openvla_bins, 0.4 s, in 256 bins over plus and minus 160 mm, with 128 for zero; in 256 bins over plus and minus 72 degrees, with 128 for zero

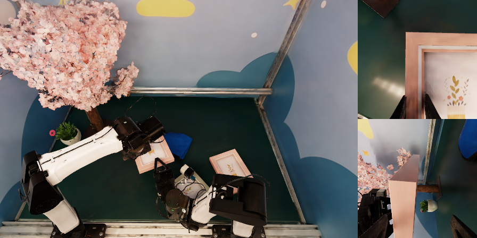R -80 186 764, -39 -71 59, 0 64 77, 85. L -175 122 777, -21 26 94, 91 -30 29, 25. Camera 868, 0 -64 -77

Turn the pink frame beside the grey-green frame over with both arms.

125 119 127 128 128 128 230 127 129 128 128 128 128 0
